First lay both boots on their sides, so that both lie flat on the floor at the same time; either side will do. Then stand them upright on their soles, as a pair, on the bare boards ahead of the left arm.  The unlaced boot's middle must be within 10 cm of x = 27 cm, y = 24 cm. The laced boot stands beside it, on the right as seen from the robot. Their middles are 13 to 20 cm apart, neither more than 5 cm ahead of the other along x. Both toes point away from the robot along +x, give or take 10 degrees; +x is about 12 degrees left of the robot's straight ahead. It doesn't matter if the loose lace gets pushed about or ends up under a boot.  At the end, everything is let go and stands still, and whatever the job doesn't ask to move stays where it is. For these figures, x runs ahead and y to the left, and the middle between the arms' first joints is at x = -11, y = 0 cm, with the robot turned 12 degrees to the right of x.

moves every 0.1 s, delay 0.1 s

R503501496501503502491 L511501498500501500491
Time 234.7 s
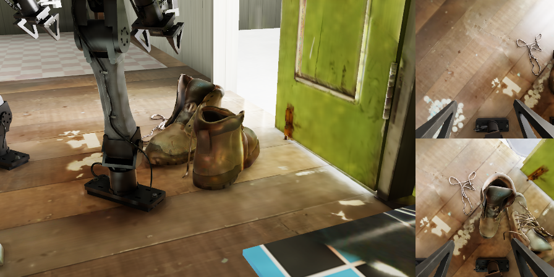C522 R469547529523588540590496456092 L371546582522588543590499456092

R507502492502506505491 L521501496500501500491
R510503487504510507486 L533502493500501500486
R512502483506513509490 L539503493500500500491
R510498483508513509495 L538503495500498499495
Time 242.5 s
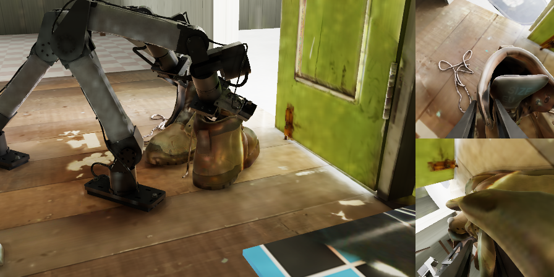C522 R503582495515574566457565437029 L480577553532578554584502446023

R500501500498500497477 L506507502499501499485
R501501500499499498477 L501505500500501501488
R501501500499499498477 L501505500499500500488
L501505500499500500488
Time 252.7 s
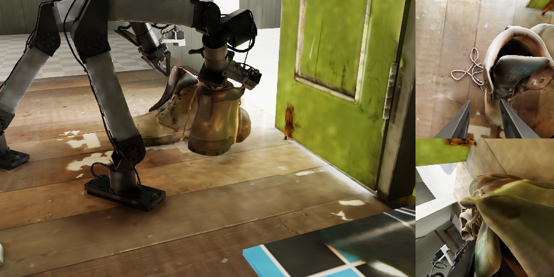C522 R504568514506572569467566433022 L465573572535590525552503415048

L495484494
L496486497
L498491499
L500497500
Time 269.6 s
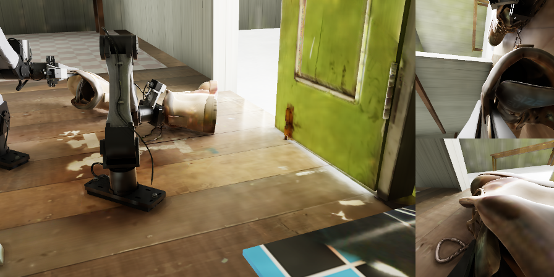C522 R466609586567516572571511431022 L388576597590510543499598480013

hold
hold
hold
hold
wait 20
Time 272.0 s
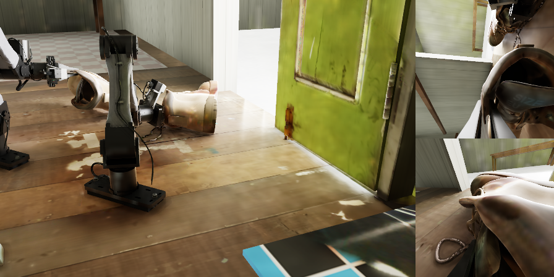C522 R466609586568516572571511431022 L388576597590510543499598480013

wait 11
R500502499501500499490 L496505496
R499503499502500497490 L492510492501500500490
R499505499503500496490 L487518486502500500490
R499506499504500495490 L482525481503501500490
R499506500502500496490 L479532481502501500490
R499506500501499496490 L480535481502501500490
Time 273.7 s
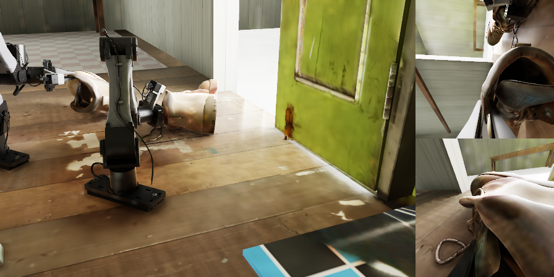C522 R466609586569513572571512430022 L385579594589508544499599485014

R499506501499499497514 L485535483502502500490
R499506501499499497513 L487536485500501500490
R497506499498498497514 L492534490
R497509495496499497500 L494533494494498499490
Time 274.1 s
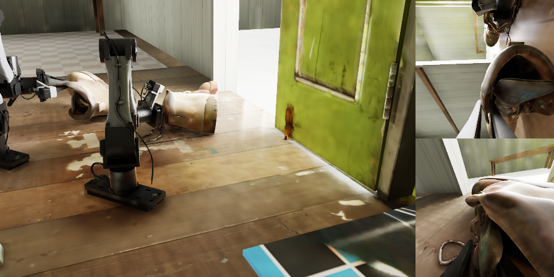C522 R465608586569510572571514431033 L380586590591503541497600497014

R493508490496499497507 L499529503490496498490
R490508486495499497506 L503527510487493498490
R485506480496500498508 L508523517484492497490
R483503477498501498506 L510521524483490497490
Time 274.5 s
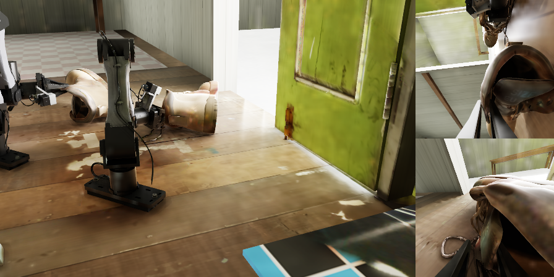C522 R462610583568511572571512431043 L381589591591501542496600505015

R483498476500503499500 L511521526483491497490
R485493478502503500500 L509520524483492497490
R487488483504503501500 L507520520483493497490
R493485490506506502500 L506520517482494497490
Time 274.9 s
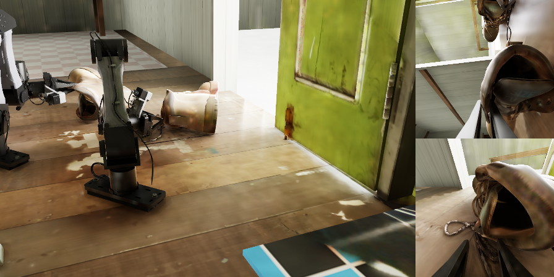C522 R456613577570512570570509429046 L385589597589501546497600505014

R497483497507507504500 L506521515482494497490
R499483501507508504500 L505522514482495497490
R499484505506506504500 L504522511483496497490
R497485506505503502500 L503522509483497498490
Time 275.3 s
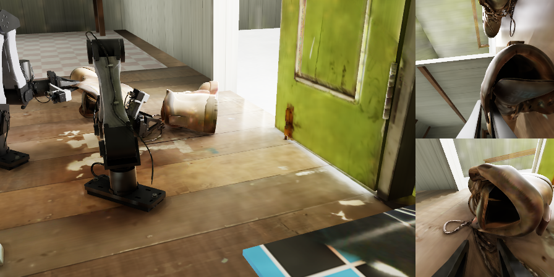C522 R455613575575512566564513425046 L387588601587500549498600505014

R498486505503501501500 L503520508483497498490
R498487505 L501518505483498498490
R498487505 L500516502483499498490
R497487506 L499516500484500499490
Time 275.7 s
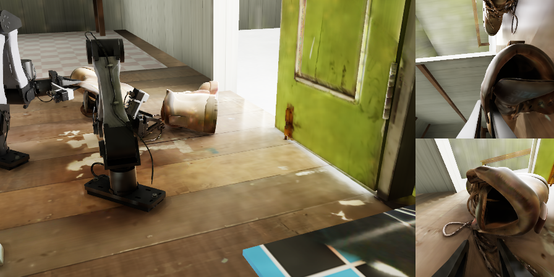C522 R455613574576511564562514423046 L387588602586500551498600504014

R497487505 L499516500484500499490
R497489505 L500516500484500499490
R498494503 L500516499484500499490
R499499502 L500516499485500499490
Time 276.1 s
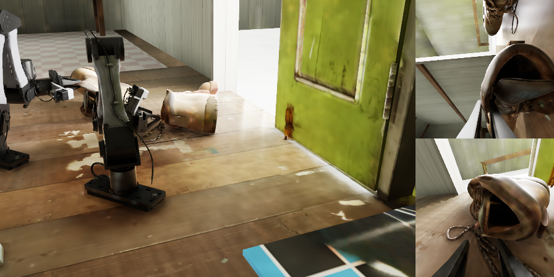C522 R455609576576510564562517423046 L387588603586500551498600503014

L500517499485500499490
L500517499485500499490
L500517498486500499490
L500518498486500499490
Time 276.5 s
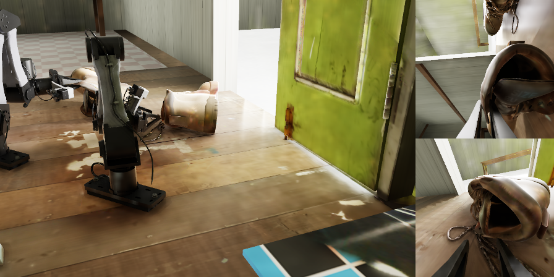C522 R454609576576510564562517423046 L387587603586501551498600502014

L500518497487500499490
L500518497488500499490
L501518497488500499490
L501518497488501499490
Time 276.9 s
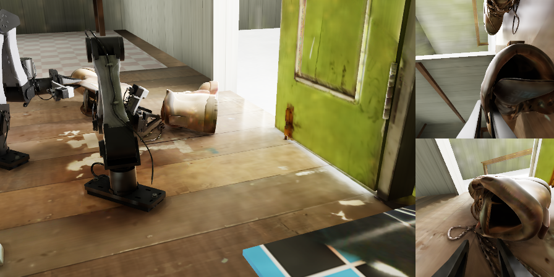C522 R454609576576510564562517424046 L387587603586501551499600501014

L500518497489500499490
L498512499489503500490
L497506501489505500490
L499507500489506500517
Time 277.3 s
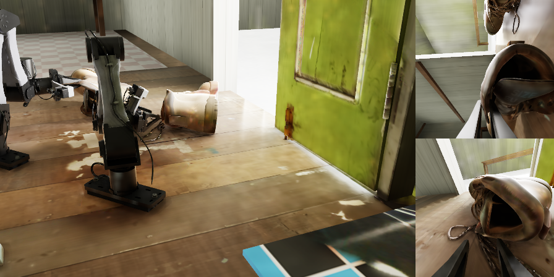C522 R454609576576510565563516424046 L387587604586501551499600499014

L499509497491505500517
L501510494493505500514
L503501492497506498500
L504496492499506498500
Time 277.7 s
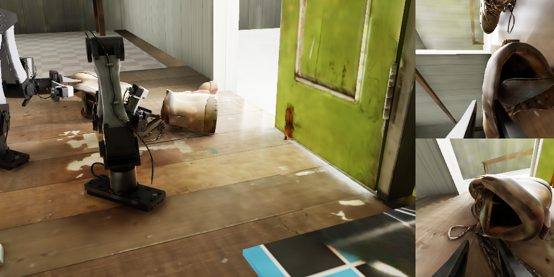C522 R454609576576510565563516424046 L386590606585508552497599490030

L504495492500507497500
L500495491500506497500
L497494490500506497500
L493494487500505498510
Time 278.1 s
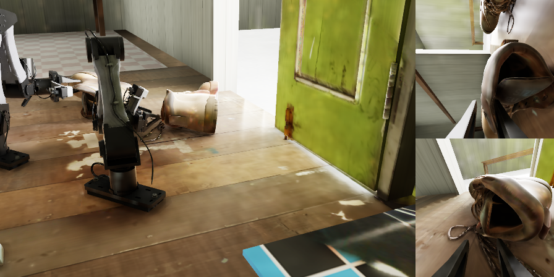C522 R454609576576510565563516424046 L385590606585508552497599489030

L491494484501505498510
L487494480501506498514
L484493475501506499509
L483492474501507499505
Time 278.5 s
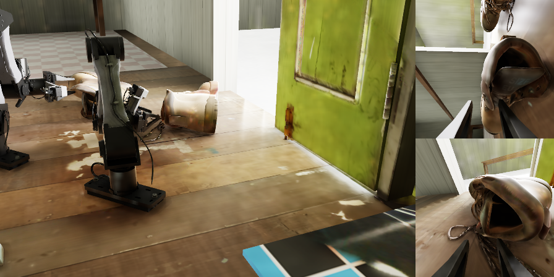C522 R454609576576510565563516424046 L379590605585507553499599489046

L485493473501507499500
L493493475496506496500
L500492476491504492500
L504486477486501488500
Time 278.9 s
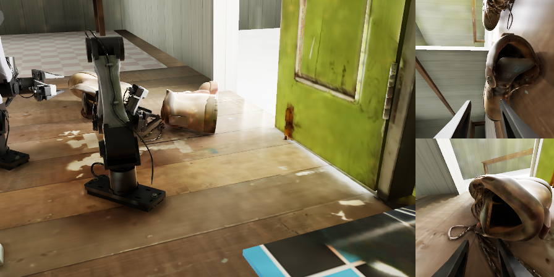C522 R454609576576510565563516424046 L373587601584506554500599490048

L503481479483498484500
L502477483482496482500
L501476488482494481500
L502478492482492481500
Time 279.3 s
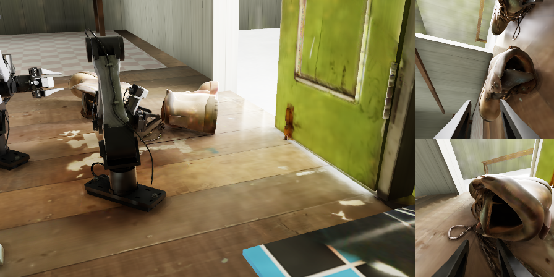C522 R454609576576510565563516424046 L373583596583504555513596474048

L504479494482491480500
L505480496483491479500
L507481497483492478500
L507482499484492478500
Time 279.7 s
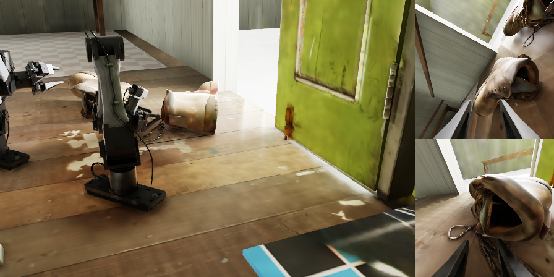C522 R454609576576510565563516424046 L373578596578500563533585459048

L507481499485492477500
L507481500486491477500
L507482500486491477500
L506481501487491476500
